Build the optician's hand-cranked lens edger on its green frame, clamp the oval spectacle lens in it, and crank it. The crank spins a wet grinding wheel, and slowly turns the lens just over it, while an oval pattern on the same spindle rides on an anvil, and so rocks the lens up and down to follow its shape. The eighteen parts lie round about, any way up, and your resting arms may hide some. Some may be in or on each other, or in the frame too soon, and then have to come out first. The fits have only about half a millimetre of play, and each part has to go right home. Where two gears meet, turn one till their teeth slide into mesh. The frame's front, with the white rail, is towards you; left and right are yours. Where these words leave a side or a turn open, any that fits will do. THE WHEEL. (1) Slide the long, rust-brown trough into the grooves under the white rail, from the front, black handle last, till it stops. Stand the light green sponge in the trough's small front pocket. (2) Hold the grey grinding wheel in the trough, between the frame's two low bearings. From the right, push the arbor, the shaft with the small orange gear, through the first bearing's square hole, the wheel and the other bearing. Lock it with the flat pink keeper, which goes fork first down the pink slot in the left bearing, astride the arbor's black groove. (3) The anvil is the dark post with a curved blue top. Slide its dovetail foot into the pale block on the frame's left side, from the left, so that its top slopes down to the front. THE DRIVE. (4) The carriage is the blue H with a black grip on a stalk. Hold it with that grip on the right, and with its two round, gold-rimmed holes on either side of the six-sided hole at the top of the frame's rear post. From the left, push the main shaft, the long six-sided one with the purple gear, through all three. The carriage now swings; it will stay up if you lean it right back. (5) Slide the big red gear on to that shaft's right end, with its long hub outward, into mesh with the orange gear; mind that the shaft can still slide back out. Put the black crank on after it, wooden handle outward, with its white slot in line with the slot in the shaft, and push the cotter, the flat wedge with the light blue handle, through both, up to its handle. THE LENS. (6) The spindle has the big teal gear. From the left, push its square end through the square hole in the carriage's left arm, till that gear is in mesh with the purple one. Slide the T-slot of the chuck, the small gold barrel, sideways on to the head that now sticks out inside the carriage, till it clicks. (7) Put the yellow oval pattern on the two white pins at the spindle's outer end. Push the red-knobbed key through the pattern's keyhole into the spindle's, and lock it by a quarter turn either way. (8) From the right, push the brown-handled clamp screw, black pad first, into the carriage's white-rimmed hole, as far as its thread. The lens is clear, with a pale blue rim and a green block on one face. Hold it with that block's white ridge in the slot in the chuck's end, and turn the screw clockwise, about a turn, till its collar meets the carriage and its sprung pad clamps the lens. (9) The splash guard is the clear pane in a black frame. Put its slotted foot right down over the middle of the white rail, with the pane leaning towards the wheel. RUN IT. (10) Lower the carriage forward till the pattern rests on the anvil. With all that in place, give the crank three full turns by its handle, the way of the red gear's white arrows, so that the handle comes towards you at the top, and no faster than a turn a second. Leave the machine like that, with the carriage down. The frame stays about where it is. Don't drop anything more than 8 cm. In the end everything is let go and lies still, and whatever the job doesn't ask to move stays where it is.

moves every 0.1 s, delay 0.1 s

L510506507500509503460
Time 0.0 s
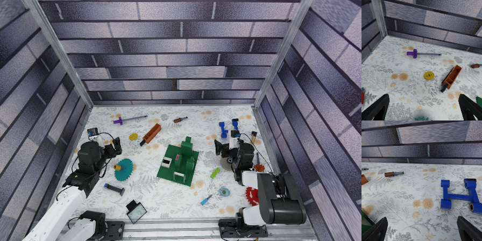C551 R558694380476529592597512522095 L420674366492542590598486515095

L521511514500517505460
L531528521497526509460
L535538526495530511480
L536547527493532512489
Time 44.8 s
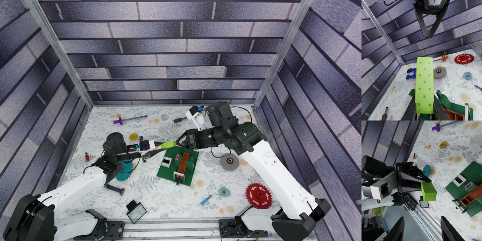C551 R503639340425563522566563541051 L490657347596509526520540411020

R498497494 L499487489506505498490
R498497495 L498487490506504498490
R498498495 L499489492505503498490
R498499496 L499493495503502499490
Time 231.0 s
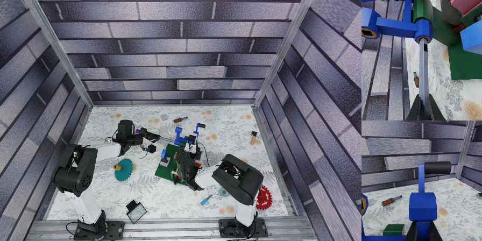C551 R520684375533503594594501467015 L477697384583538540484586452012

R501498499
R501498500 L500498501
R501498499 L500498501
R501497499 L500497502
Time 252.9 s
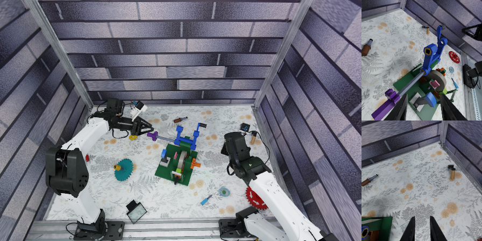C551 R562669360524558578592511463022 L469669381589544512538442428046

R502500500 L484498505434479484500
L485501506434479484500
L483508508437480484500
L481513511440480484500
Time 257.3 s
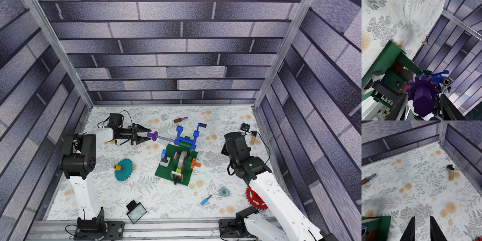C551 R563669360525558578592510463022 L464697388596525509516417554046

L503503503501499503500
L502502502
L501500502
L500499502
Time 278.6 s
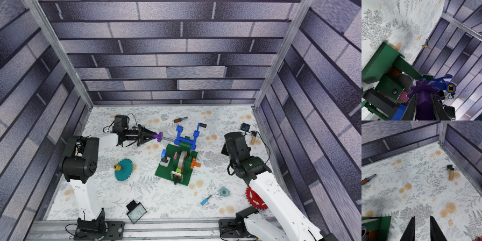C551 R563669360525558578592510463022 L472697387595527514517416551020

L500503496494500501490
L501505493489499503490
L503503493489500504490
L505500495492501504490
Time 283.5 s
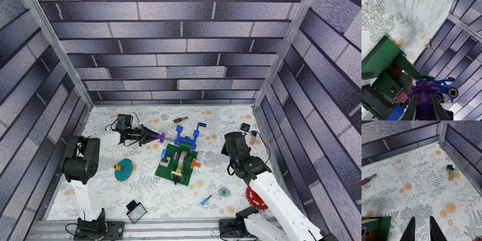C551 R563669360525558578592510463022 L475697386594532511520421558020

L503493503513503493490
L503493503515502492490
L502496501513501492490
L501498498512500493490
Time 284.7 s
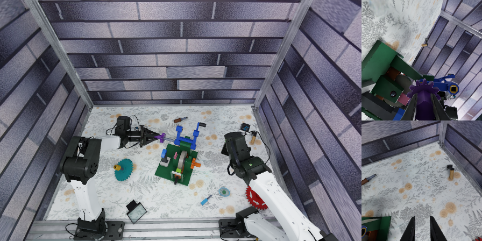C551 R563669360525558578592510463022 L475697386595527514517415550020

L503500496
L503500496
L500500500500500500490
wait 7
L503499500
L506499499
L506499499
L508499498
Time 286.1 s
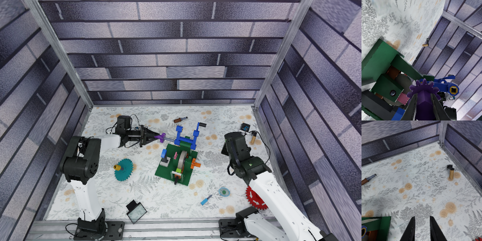C551 R563669360525558578592510463022 L476697386595528513517416551020

L510499498
L512499497
L514499496
L500500500
L500500500
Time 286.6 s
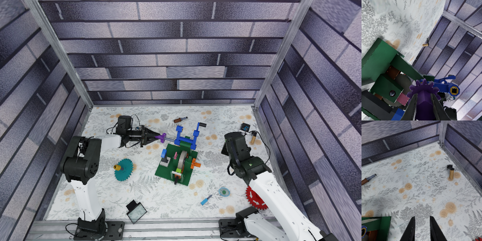C551 R563669360525558578592510463022 L477697386595528513518416551020

L497500500
L498500500
L498503497495499501490
L498506493489499502490
L500503493489500504490
L502501494490501504490
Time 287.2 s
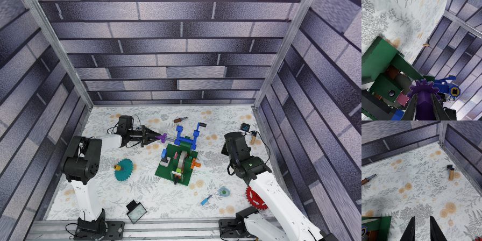C551 R563669360525558578592510463022 L477698386595529512518418555020

L503499496495502502490
L503497497501503500490
L503495500507503497490
L504493502511503494490
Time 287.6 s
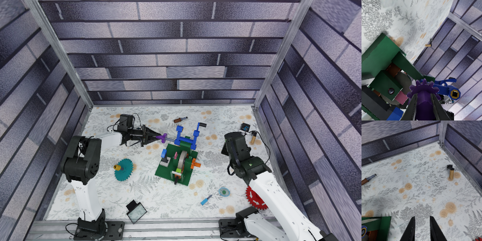C551 R563669360525558578592510463022 L477697386594532511520421558020

L503493502514502493490
L503493502515502492490
L502496500513501493490
L501498498511500494490
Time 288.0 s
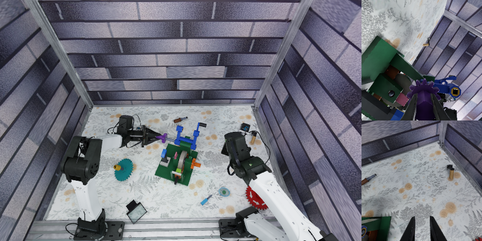C551 R563669360525558578592510463022 L478697386595527514517415550020

L501501496505500497490
L501503494500500499490
L501506493495500501490
L502503495494501501490
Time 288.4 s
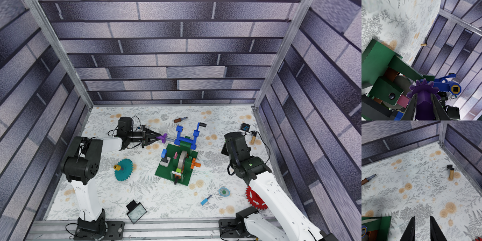C551 R563669360525558578592510463022 L478697386596525515516413546020

L502500497493502502490
L502500497494502501490
L502500497496501501490
L501500496
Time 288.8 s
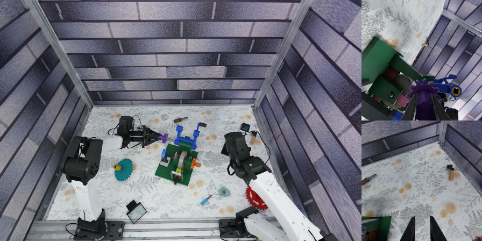C551 R563669360525558578592510463022 L478697385595528513517415551020

L502500496
L500500500500500500490
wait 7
L503500499
L506499499
L506499499
L508499498
L509499498
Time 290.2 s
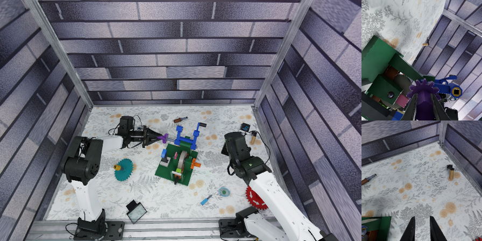C551 R563669360525558578592510463022 L479697385595528513517416551020

L511499497
L512499496
L500500500
L500500500
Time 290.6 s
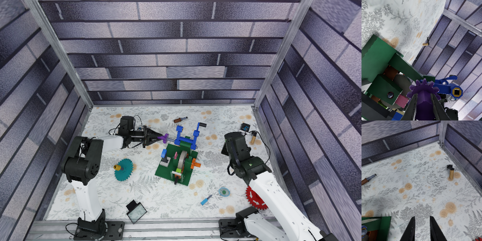C551 R563669360525558578592510463022 L480697385595528513518416551020

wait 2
L500503497494500501490
L501506493489499503490
L502503493489500504490
L504500494490501504490
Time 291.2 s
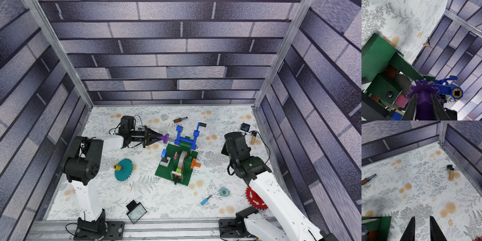C551 R563669360525558578592510463022 L480697385595530512519418555020

L504499496495502502490
L503497497500503500490
L504495500507503497490
L504492502511503494490
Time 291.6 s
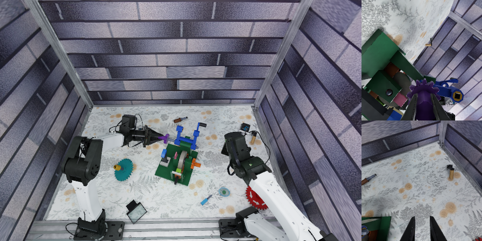C551 R563669360525558578592510463022 L480697385594532511520421558020

L504493502514503493490
L503492503515502492490
L503496501513501493490
L502499499511500494490
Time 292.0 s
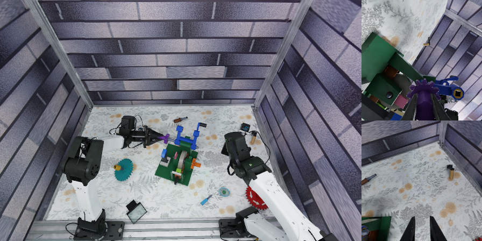C551 R563669360525558578592510463022 L481697385595528513518415550020

L502501496506500496490
L502503495500501499490
L502506493496501501490
L503503495494502501490
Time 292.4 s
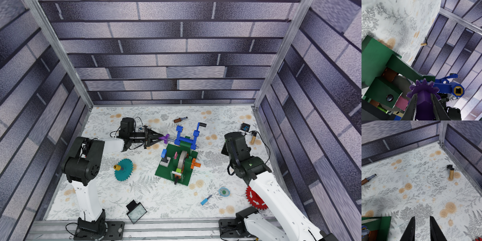C551 R563669360525558578592510463022 L481697384596525515516413546020

L504500497493502501490
L503500497494502501490
L503500497496502501490
L502500497
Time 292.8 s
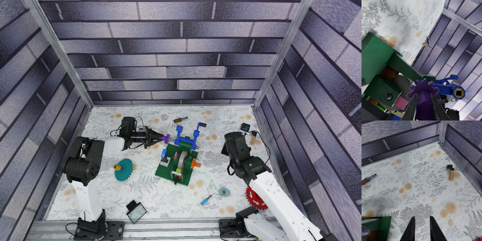C551 R563669360525558578592510463022 L482697384595528513517416551020

L502500497
L500500500500500500490
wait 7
L503499500
L506499499
L506499499
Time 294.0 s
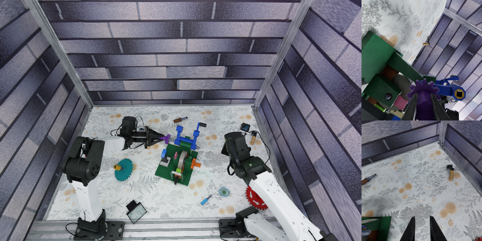C551 R563669360525558578592510463022 L482697384595528513518416552020

L507499498
L508499498
L510499497
L511499496
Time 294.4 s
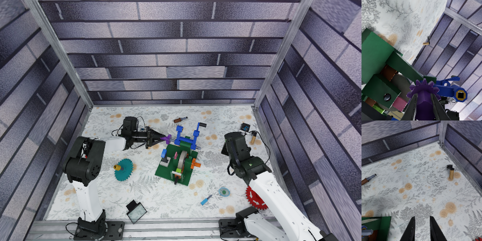C551 R563669360525558578592510463022 L484697384595528513518417552020

L513499495
L514499495
L515499494
L512500494501500499490
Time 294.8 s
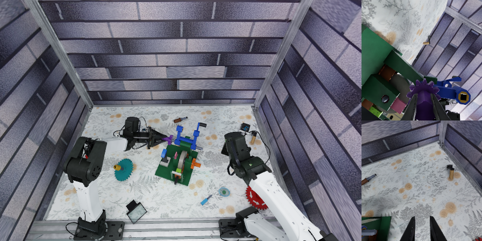C551 R563669360525558578592510463022 L487697383595529512518417552020

L508500495
L504500496
L502500497
L501500497
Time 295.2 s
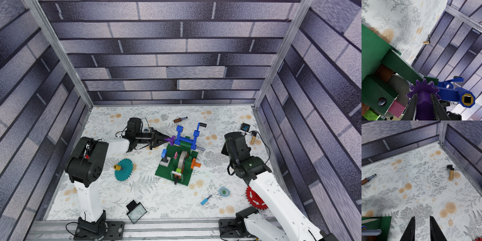C551 R563669360525558578592510463022 L489697382595528512518416552020

L500500498
L500500498
L500500498
hold
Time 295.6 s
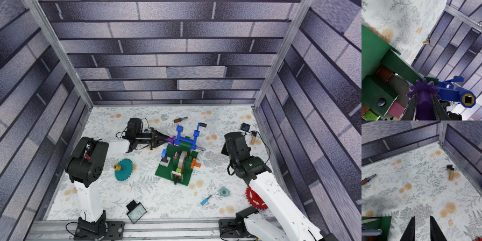C551 R563669360525558578592510463022 L489697382595528513518416551020

hold
hold
hold
hold
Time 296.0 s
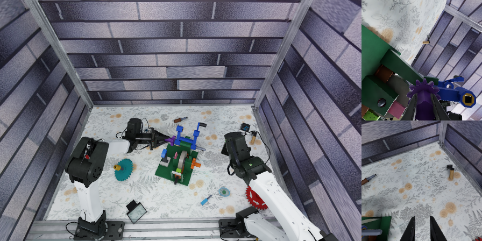C551 R563669360525558578592510463022 L489697382595528513517416551020

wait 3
L501500499
L503500499
L504500498
L506500497
L507499495500502500490
L507499494
L505499495
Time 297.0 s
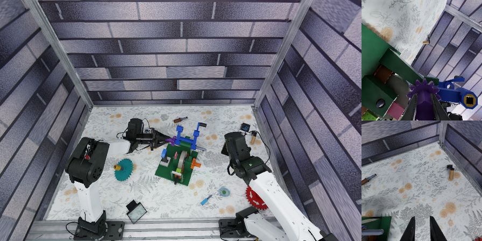C551 R563669360525558578592510463022 L490697381595528513518416551020

L505499495
L505499495
L505499495
L505499495
L505500495
L505500495
L505499495
R501515487488494501535 L505499495
R503531474477488502535 L505499495
R512542460467484504519 L505499495
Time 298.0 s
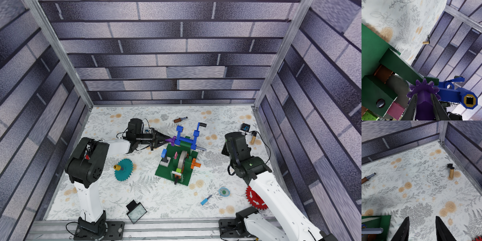C551 R564673359523564574593508464056 L490697381595528513518416551020

R517546451462481506500 L505499495
R523544448460481507500 L505499495500503499490
R523542449460481508500 L505499495500503499490
R523542451461481508500 L505500495500503499490
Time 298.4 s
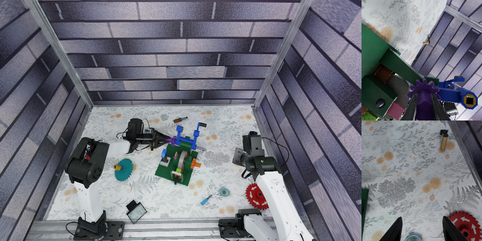C551 R577686346516587547595500468056 L490697381595528514518416551020

R524543451461482508500 L505499495500503499490
R524540453463483508500 L505499495
R525536455465485508500 L505499495
R523531461469487507500 L505500495500503499490
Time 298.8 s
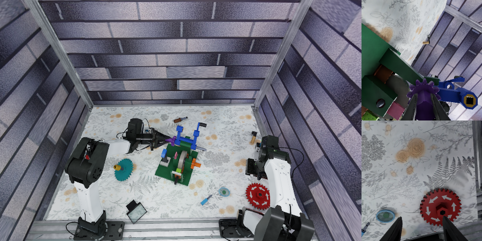C551 R589701333508599510597494476056 L490697381595528514518416551020

R521527465472489507500 L505500495500503499490
R517521470476491506500 L505499496
R514517473479493506500 L505499495500503499490
R508512478484495505500 L505499495500503499490
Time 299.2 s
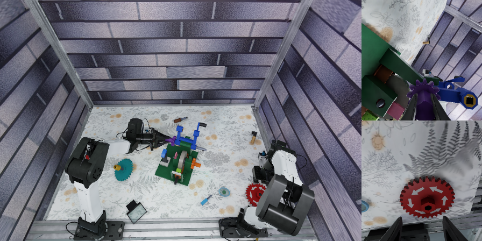C551 R597710325503599486598494482056 L490697381595528514518416551020

R503509481486496506500 L505499495
R499503486491497505500 L505499495500503499490
R497500489493498504500 L505499495
R495497491495498504500 L505499495500503499490
